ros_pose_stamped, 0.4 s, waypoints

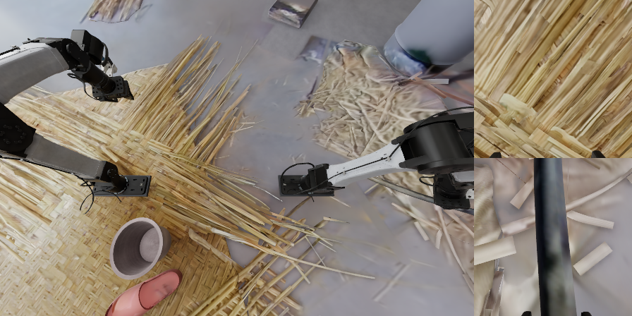R -73 -817 164, -34 -58 -74, -90 42 8, 32. L 328 363 222, 24 6 -97, 20 -98 -1, 59. Camera -128 -91 746, 36 0 -93, 0 -100 0
right_pose: {position: {x: -0.0732, y: -0.8167, z: 0.1642}, orientation: {x: 0.513, y: -0.778, z: 0.161, w: 0.324}}
right_gripper: {position: 0.0321}
left_pose: {position: {x: 0.3275, y: 0.3629, z: 0.2215}, orientation: {x: -0.987, y: -0.101, z: -0.122, w: 0.016}}
left_gripper: {position: 0.0594}

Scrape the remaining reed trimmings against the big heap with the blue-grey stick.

right_pose: {position: {x: -0.0841, y: -0.7982, z: 0.1584}, orientation: {x: 0.504, y: -0.792, z: 0.141, w: 0.314}}
right_gripper: {position: 0.0000}
left_pose: {position: {x: 0.3273, y: 0.3626, z: 0.2218}, orientation: {x: -0.987, y: -0.101, z: -0.122, w: 0.016}}
left_gripper: {position: 0.0597}
